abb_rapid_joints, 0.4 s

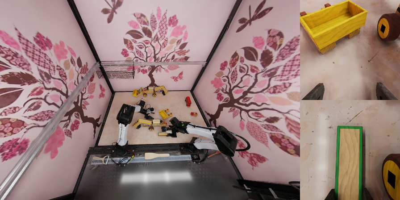R joints 43 71 26 -24 -21 -43, 129 -104 19, 0 49 -87, 100 -1 0, 31. L joints -21 122 71 -20 59 69, 334 23 26, -16 -85 -51, -98 18 0, 65. Camera -140 80 871, 64 -3 -77, -4 -100 0
T_ROB_R: MoveAbsJ [42.5,71.0,25.6,-23.6,-21.3,-42.8], vmax, fine, tool0;
T_ROB_R: g_MoveTo 30.7;
T_ROB_L: MoveAbsJ [-20.5,122.5,71.3,-20.1,58.6,68.8], vmax, fine, tool0;
T_ROB_L: g_MoveTo 64.7;

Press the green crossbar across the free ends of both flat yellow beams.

T_ROB_R: MoveAbsJ [42.5,67.4,28.9,-30.5,-21.1,-42.7], vmax, fine, tool0;
T_ROB_R: g_MoveTo 0.0;
T_ROB_L: MoveAbsJ [-21.6,121.3,73.7,-22.1,56.6,70.0], vmax, fine, tool0;
T_ROB_L: g_MoveTo 64.5;
